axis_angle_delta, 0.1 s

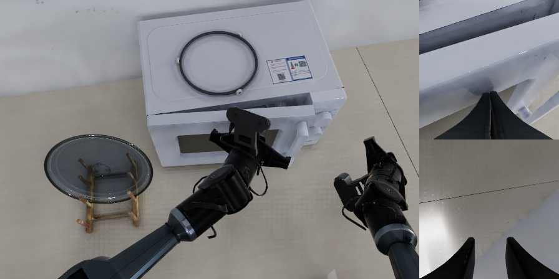R 274 -494 165, 47 -61 -64, 88 28 37, 25. L 373 -207 222, 65 -45 -60, -55 -83 2, 0. Camera 77 -49 886, 41 -7 -91, -18 -98 0

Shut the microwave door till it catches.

right gripper: 2.6
left position: 3.0 1.4 0.4; rotation: -0.02 -0.74 0.68 2.4
